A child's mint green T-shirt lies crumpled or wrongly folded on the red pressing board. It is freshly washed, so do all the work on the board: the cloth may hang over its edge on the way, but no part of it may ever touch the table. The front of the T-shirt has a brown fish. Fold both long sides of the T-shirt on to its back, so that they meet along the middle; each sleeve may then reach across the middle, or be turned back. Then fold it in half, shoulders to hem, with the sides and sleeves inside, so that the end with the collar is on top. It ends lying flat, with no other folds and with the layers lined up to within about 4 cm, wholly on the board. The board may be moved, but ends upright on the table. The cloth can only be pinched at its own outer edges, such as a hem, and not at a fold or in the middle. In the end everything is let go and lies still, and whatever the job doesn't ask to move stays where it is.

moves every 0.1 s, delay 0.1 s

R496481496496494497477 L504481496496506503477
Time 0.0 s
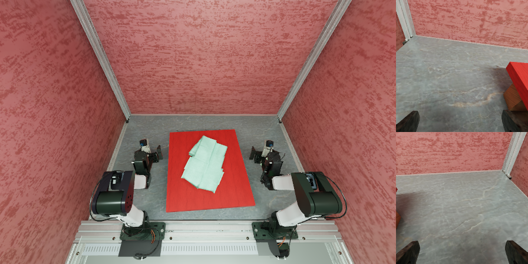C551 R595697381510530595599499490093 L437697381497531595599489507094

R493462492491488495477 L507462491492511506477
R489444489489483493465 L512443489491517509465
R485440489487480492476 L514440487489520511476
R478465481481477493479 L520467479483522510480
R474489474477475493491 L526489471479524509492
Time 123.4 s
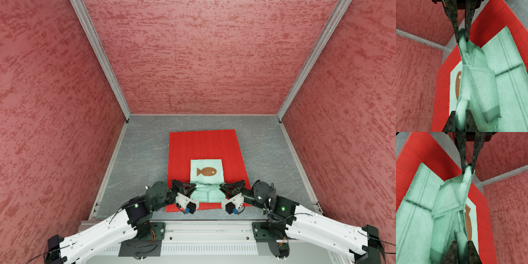C551 R529679316415532543496416554010 L500678316582533547497584446013

R503496505500505502500 L501499503500499497500
R503495505501504502500 L502499502
R503495506501504502500 L503499502
R503495506501504501500 L503499501
R503496505501504501500 L502498502
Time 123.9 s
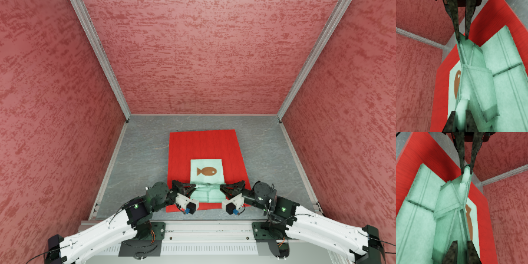C551 R529679317416532544497416554010 L500679316582533548498584446013

R502496504501503501500 L502498502
R501496503 L502498501
R500497501 L502498500
R500497500 L501498499
R499497500 L501498499
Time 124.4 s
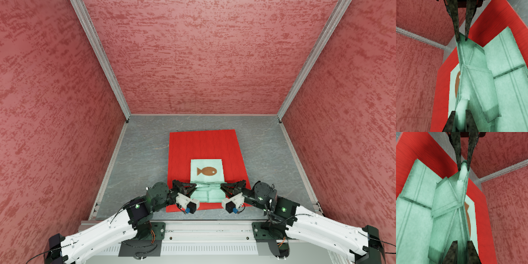C551 R530679318417531547499416554010 L501679317582531548500584446013

R499498499
R499498499
R499497499
R499498500
R499498500
R499497500
R500497500
R500497500
R500497500
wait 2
R500498501
hold
R499499500500500501514 L500499500500500500514
R499499500500500501506
L500499500500499500496
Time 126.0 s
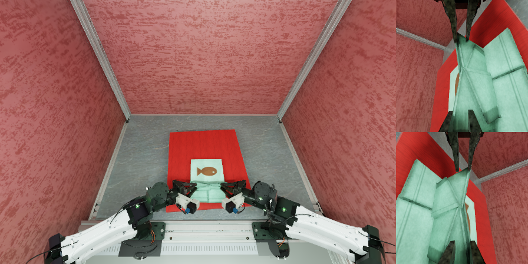C551 R530679318417531547499416554020 L501679316582531547500584445026

L500499501500499500489
L499499502500499500494
L499499502
hold
hold
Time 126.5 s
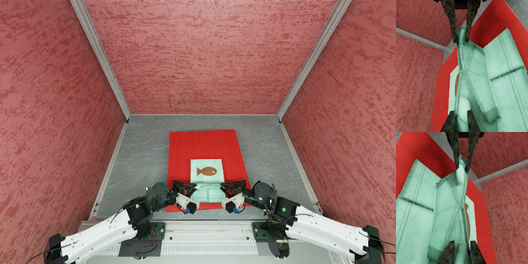C551 R530679318417531547499416554016 L501679316582531547500584445016

R500500500500500500515 L499499501500499500515
R500500500500500500515 L499499501500499500515
R500501500500500500509 L499499501500499500509
hold
hold
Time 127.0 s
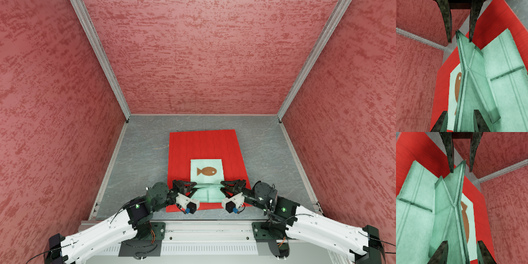C551 R530678318417530547500416554031 L501679316582531547500584445031

hold
hold
hold
hold
hold
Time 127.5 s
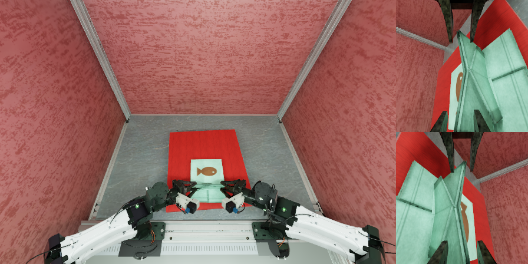C551 R530678318417530547500416554031 L501678317582531548500584446031

hold
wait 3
R502505497493500499500 L500504497493501500500
R502508494486500499500 L500507494486501500500
R503512490479499498500 L500510491480501500500
R502511488476499498500 L500514488476502501500
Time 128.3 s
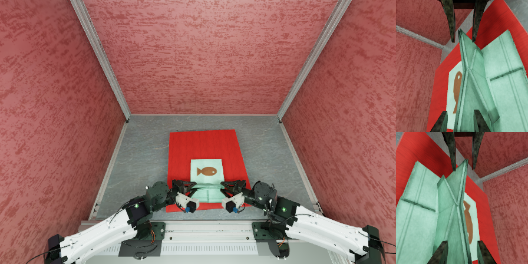C551 R530680317417534545500421561031 L500678316582534546501579439031

R502510486474499499500 L499517485474502501500
R502514484473498498500 L499519483473502501500
R504515483472498497500 L498520481473503501500
R505517481472498497500 L496520481472503502500
R510510481474498498500 L490515482475502502500
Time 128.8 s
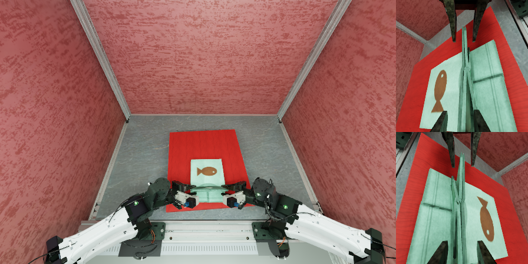C551 R531684314418546534500441581031 L500682312582546534502558419031

R515503482477498499500 L485509482478502501500
R526493486482499498500 L476499485482502501500
R532485487486498497500 L468493486486502502500
R537477494490498494500 L464484493490502505500
R538475498493496490500 L464480496493504509500
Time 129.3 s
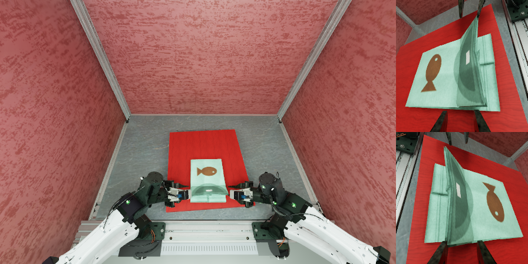C551 R542679315420551532507456589031 L489677313579551534510543410031

R530481505494493489500 L472486504494508511500
R521488507494489490500 L481493508495511510500
R513494507495487491500 L488499508495514508500
R506496498496487495500 L495501499497513504500
R502493498499488498500 L498497500500512502500
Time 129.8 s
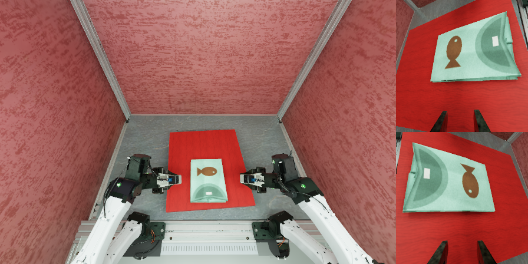C551 R552672325428563530503459591031 L478670323571563531505539408031

R501492500499490499500 L500497501501511501500
R501490505500492499500 L499495506500509500500
R500491505499492499500 L500497506500508500500
R500494502498493500500 L501500503499508500500
R500494500498494500500 L501499500499507499500
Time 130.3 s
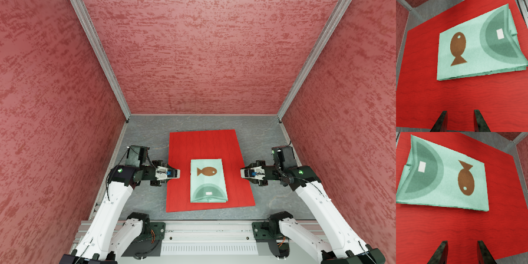C551 R553670330429565527496458590031 L477669328570565528498541409031

R500492498499494501500 L501497500499506498500
R499493498498495501500 L501498501498506498500
R499494499497495501500 L502499500498506498500
R499495498497495501500 L502499500498506498500
R499495496497496502500 L503500497498505498500
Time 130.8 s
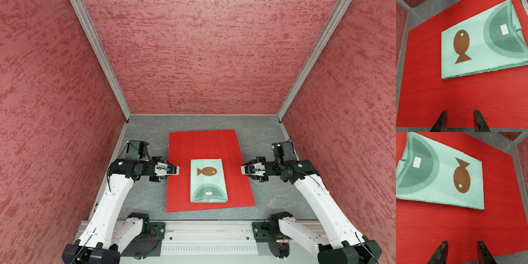C551 R554669333429566527493456590031 L476667331570566527495543410031

R498496493497496502500 L503501495498504497500
R497496491497496502500 L504502493497504497500
R497496491497496502500 L504502492497504497500
R497496492496497502500 L504502492497504497500
R497497491496497502500 L504502493497504497500
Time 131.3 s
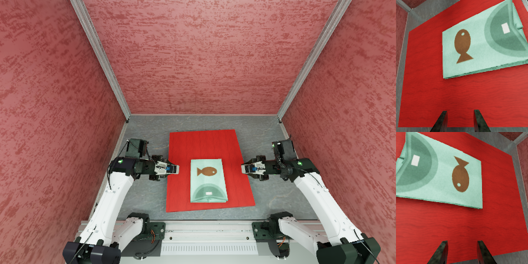C551 R554668333429566526492456589031 L476667331570566527494543410031

R497497493497497502500 L503502494497503497500
R498500494497498502500 L502502496498502498500
R499500497 L501502497
L501502498
L500502499
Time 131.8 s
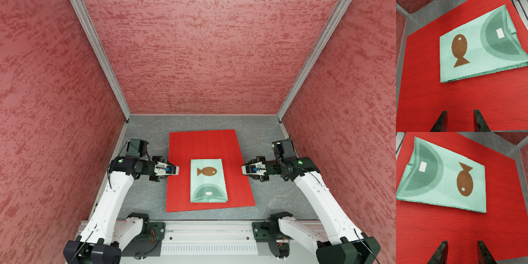C551 R554668331427565522491459591031 L477667330573565524492542409031

L500503499
L500503499
L499503499
hold
hold
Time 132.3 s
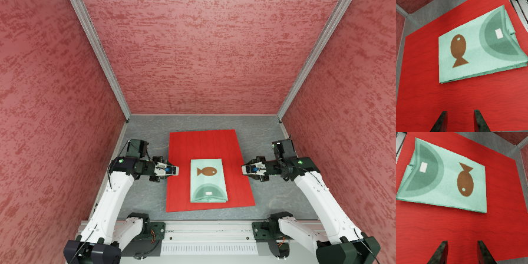C551 R554668331427565522491459591031 L477667330573565523492541409031

hold
hold
hold
hold
hold
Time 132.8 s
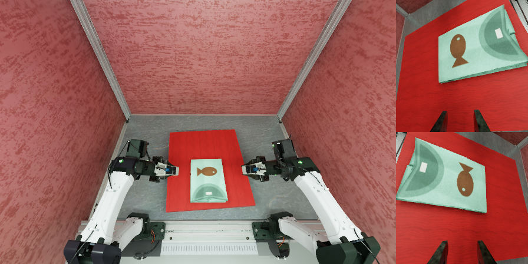C551 R554668331427565522491459591031 L477667330573565523492541409031

hold
hold
hold
hold
hold
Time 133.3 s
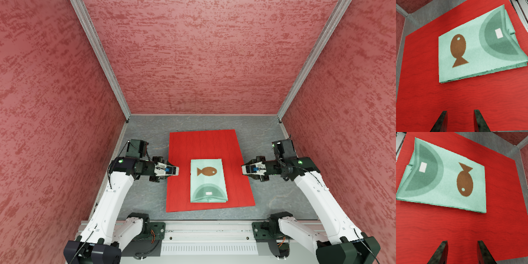C551 R554668332427565522491459591031 L477667330573565523492541409031

hold
hold
hold
hold
hold
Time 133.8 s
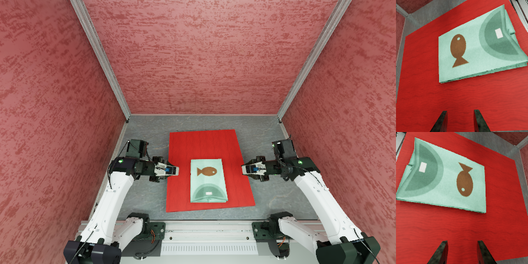C551 R554668332427565522491458590031 L477667330573565523492541409031

done
